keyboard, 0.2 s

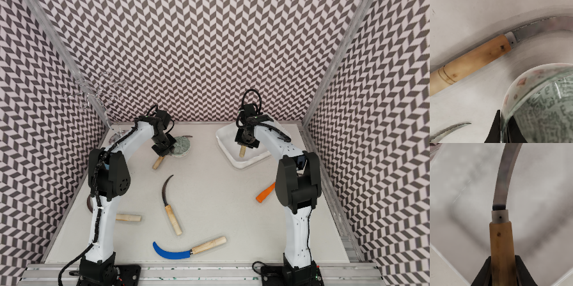R 134 678 548, -2 91 40, 95 14 -28, 23. L -224 737 536, 13 98 14, 71 -19 68, 7. Camera 798, -1 78 63, 100 1 0

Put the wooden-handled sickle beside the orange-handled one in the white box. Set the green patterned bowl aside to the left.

R> a2 f1 w11 e2 x23 L> a4 f7 w3 q1 x7
